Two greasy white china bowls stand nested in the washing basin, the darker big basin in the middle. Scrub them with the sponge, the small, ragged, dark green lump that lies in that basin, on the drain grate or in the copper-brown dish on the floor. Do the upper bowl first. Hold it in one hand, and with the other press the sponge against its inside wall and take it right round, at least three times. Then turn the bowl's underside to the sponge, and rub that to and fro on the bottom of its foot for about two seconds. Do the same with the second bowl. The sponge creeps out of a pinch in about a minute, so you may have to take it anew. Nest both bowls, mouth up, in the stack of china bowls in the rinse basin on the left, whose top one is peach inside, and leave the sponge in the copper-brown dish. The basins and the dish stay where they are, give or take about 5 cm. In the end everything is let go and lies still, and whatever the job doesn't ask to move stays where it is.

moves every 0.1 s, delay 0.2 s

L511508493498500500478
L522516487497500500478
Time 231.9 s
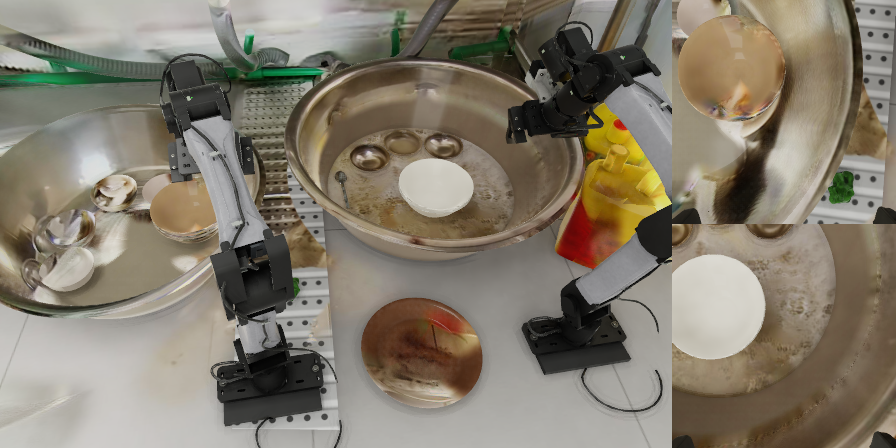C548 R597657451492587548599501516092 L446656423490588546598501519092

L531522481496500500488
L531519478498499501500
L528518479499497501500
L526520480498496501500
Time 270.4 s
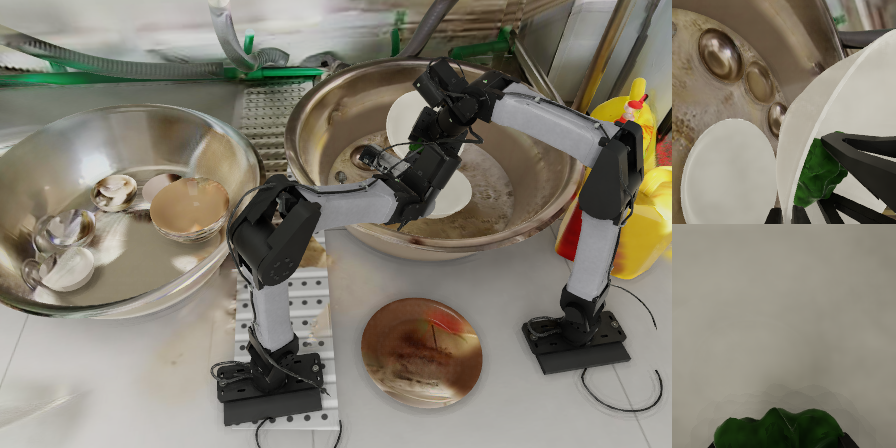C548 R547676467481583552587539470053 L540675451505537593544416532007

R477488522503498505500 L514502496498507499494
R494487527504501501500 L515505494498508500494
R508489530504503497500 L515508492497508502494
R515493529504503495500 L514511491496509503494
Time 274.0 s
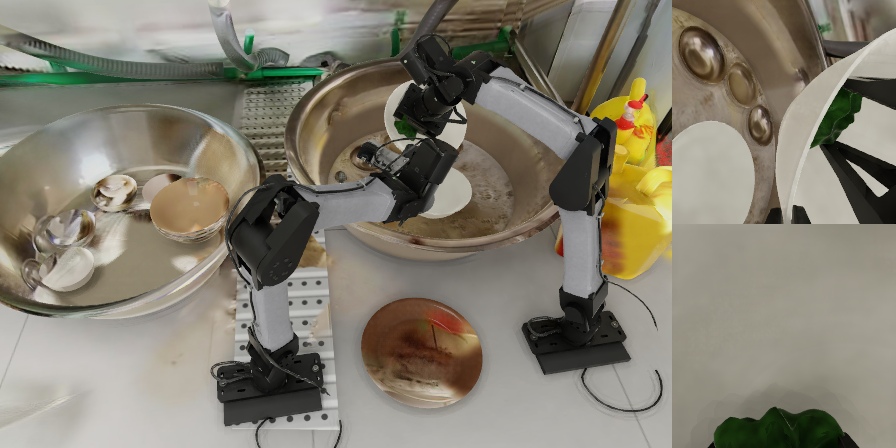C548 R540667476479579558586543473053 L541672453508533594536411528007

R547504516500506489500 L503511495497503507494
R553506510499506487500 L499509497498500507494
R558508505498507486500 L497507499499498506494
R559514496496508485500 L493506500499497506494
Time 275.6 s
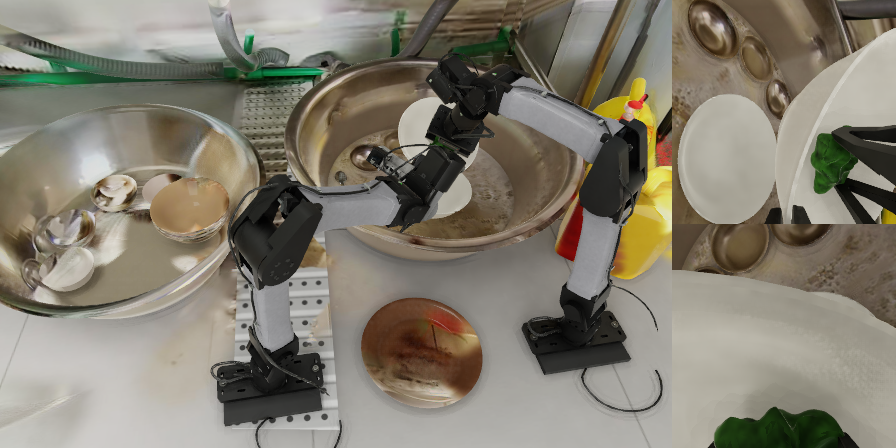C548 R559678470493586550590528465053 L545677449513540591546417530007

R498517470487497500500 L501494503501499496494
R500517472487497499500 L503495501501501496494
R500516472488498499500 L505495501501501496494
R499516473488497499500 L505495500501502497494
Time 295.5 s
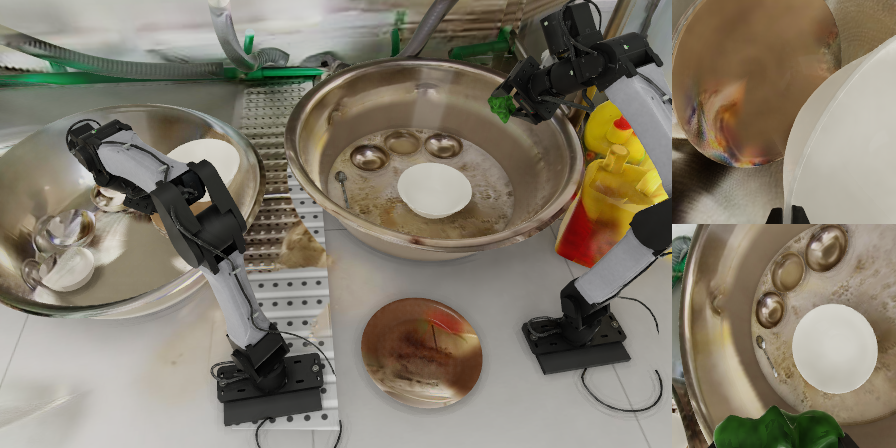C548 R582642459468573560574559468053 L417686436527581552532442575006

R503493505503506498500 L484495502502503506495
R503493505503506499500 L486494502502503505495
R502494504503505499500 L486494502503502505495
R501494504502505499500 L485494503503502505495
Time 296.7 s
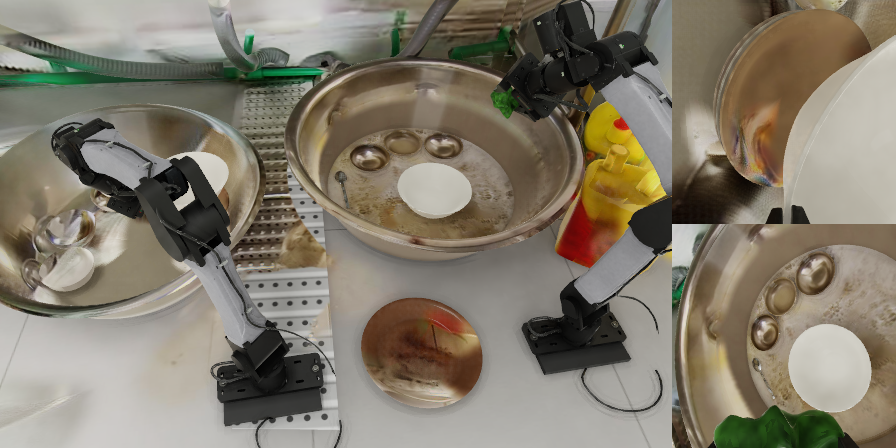C548 R583641461478572566574557463053 L409689435525586545539449576006

L496493504504500502495
L498494504503501501495
L499496503
L500497503
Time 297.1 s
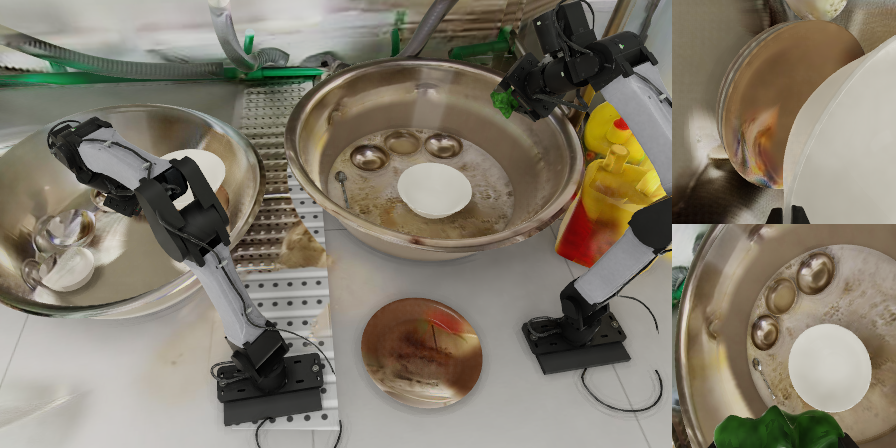C548 R583641461478572566574557463053 L408688435524586546540448576006

L501499502
hold
hold
hold
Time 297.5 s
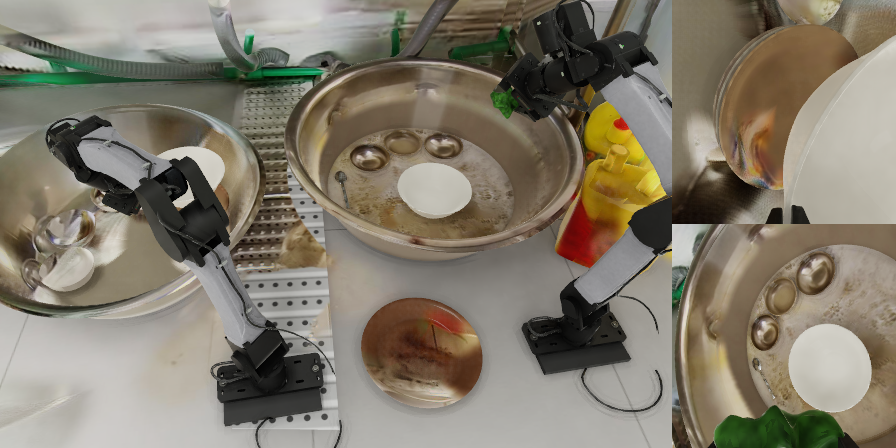C548 R583641461478572566574557463053 L408687435523585547541447575006

hold
hold
L498516501
L496531501499501500495
L496532501
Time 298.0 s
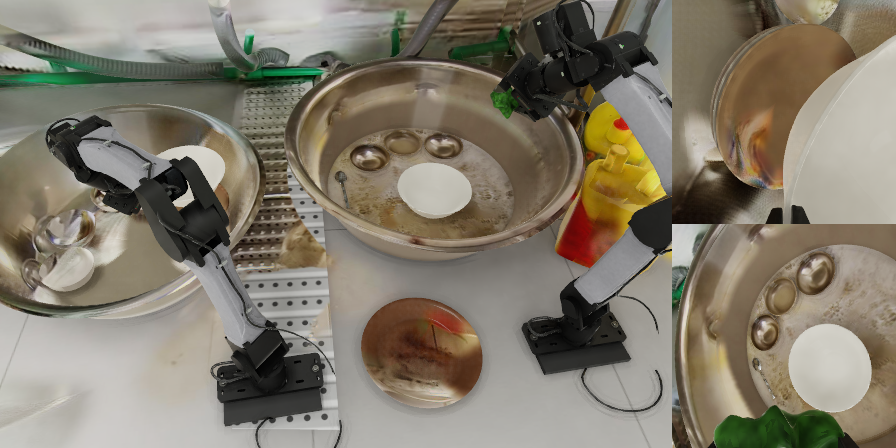C548 R583641461478572566574557463053 L408687435524585548541447574006

L496539500
L496541500
L497540500
L497536500
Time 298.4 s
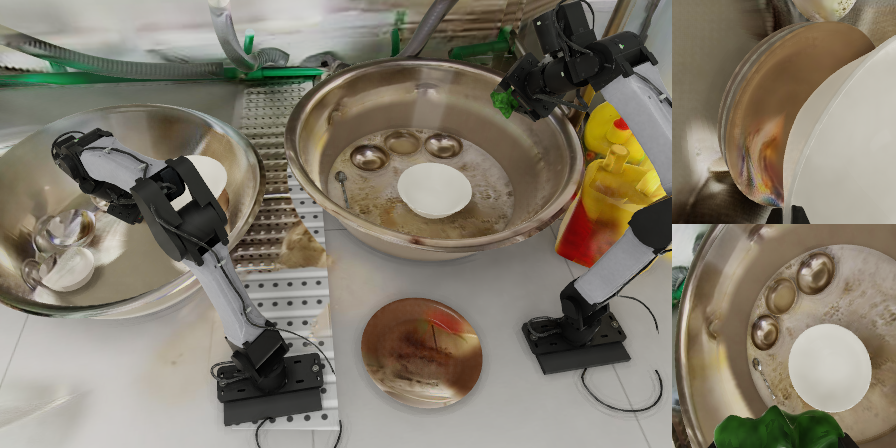C548 R583641461478572566574557463053 L408696436526585547540447574006

L495526502500500503495
L495521502500500503495
L497516501500500502514
L499513499499500502512
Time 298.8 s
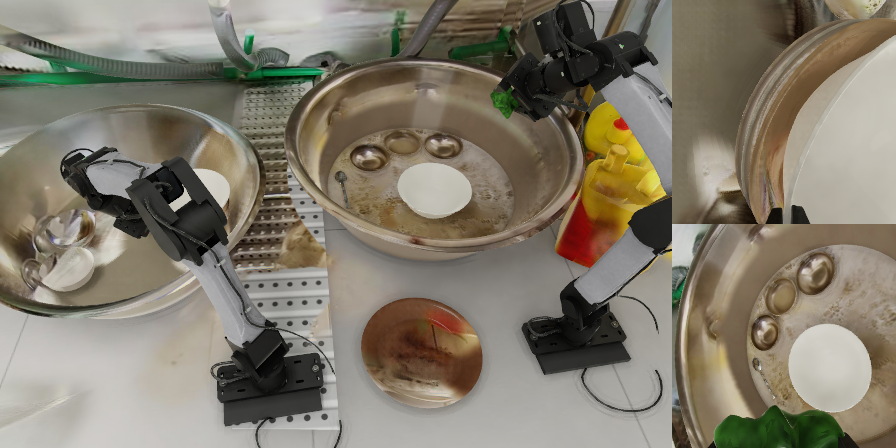C548 R583641461478572566574557463053 L407705436525585547541447574006

L500511498498500501508
L501512496497500501500
L502512495496500500500
L502512495496500500500
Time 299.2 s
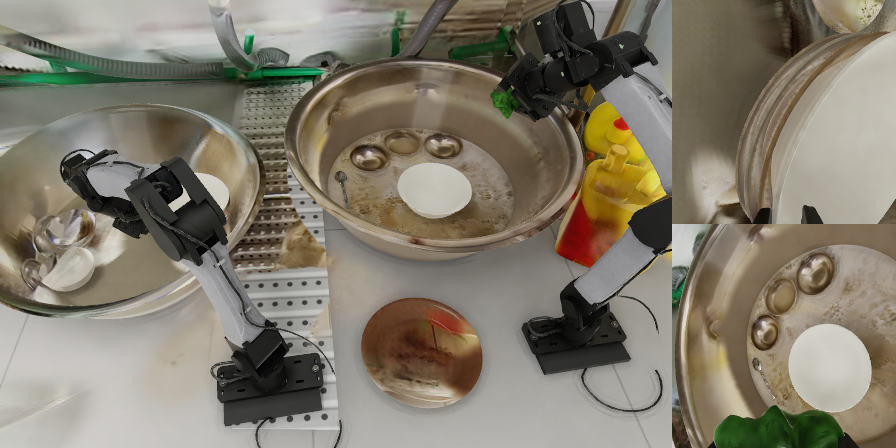C548 R583641461478572566574557463053 L406705437524584549541445573017

L499499489496500500511
L496486483497500500511
L512471491495500501511
L529457501494501501505
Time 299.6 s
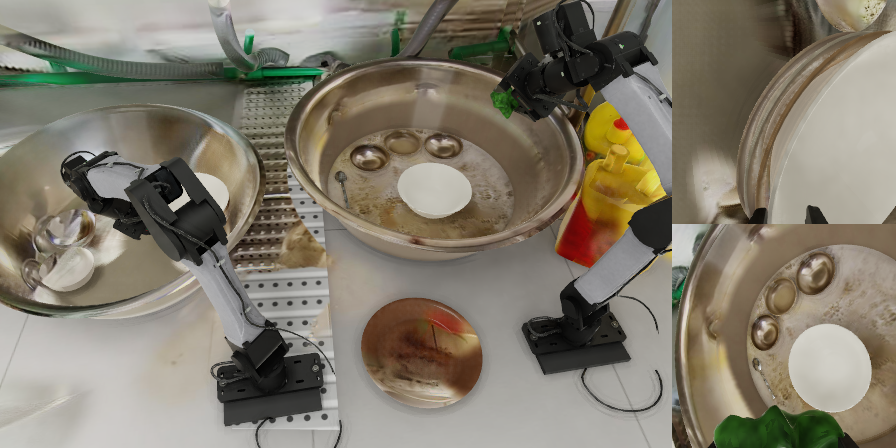C548 R583641461478572566574557463053 L406706436525584549542445573024

L547449512492502502500
L557444517491501503500
L558448516489499503500
L555455512487496502500
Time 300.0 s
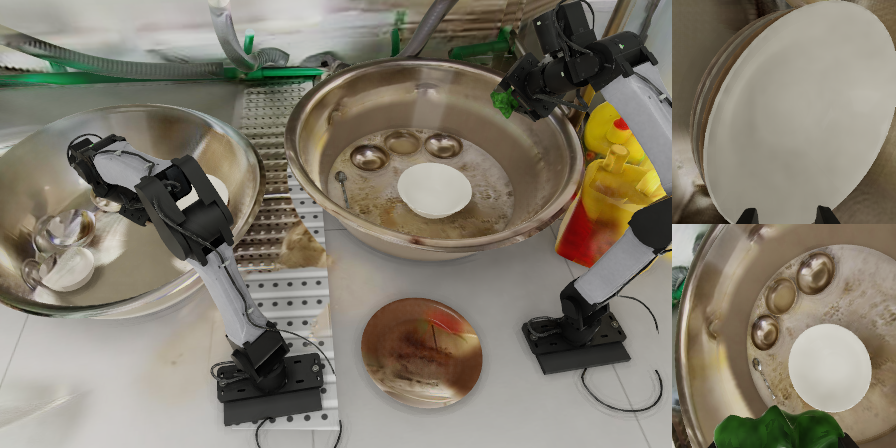C548 R583641461478572566574557463053 L414696441527584548545445570032

L547465507486495502500
L540472503487494502500
L534478500487494503500
L522485496488493503500
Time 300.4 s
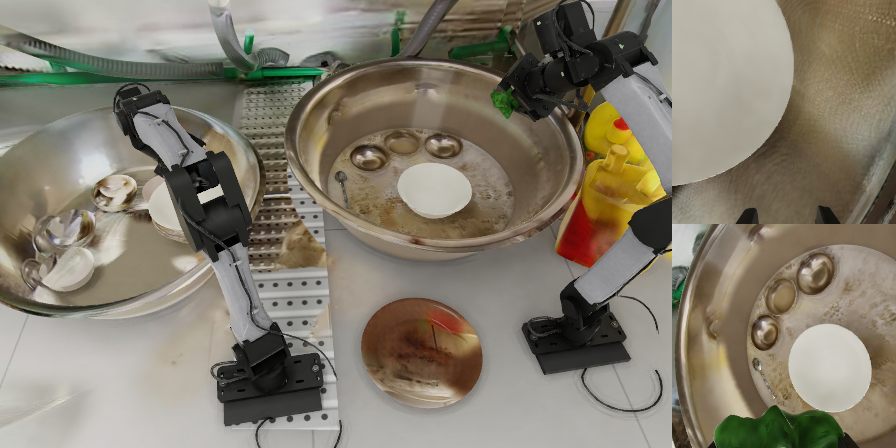C548 R583641461478572566574557463053 L433682451529585544549448570032

L523488498489494503500
L525492500488494503500
L531492503488495504500
L524496502489496504500
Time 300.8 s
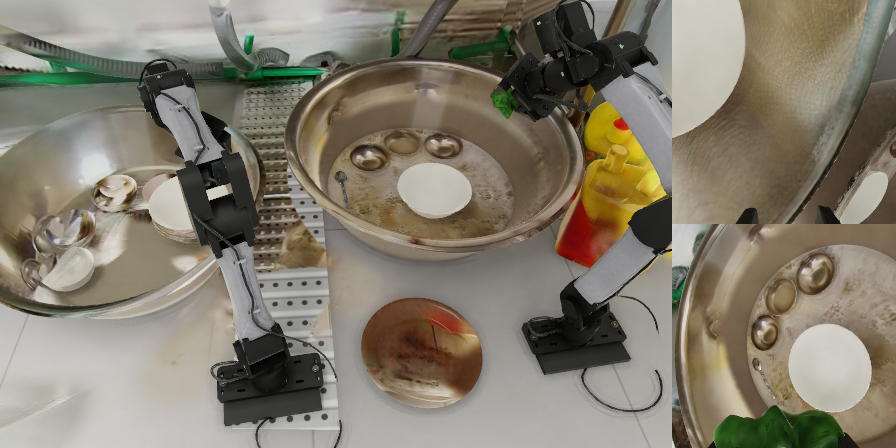C548 R583641461478572566574557463053 L444675454529587541549450571032

L523500500489495504500
L524502500489494504500
L529501502490495505500
L524501501491495505500
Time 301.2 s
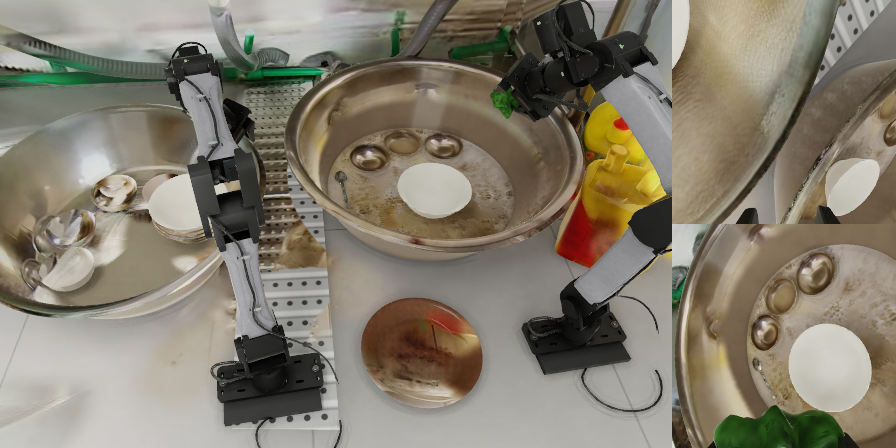C548 R583641461477572566574557463053 L455671458530588537550452572032

L523503500492495505500
L524505500492494505500
L530506502492494505500
L524505501493495506500
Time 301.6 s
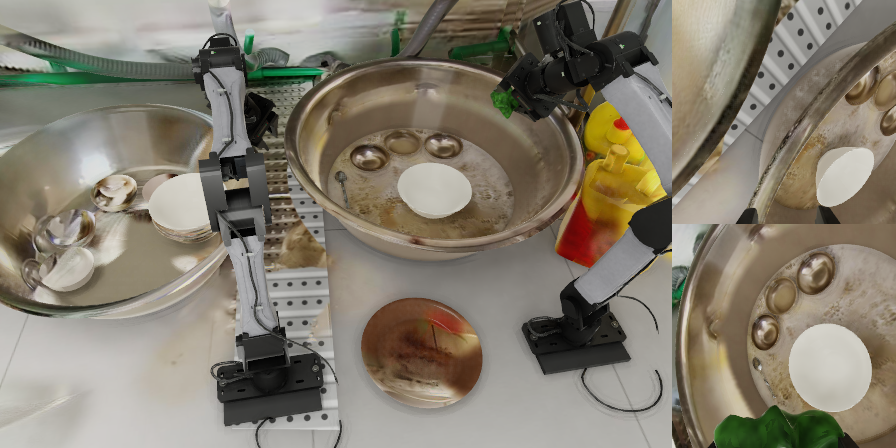C548 R583641461477572566574557463053 L467670460532589534551454573032

L523507500495494506500
L523510500496493506500
L528512501497494506500
L523509501498495506500
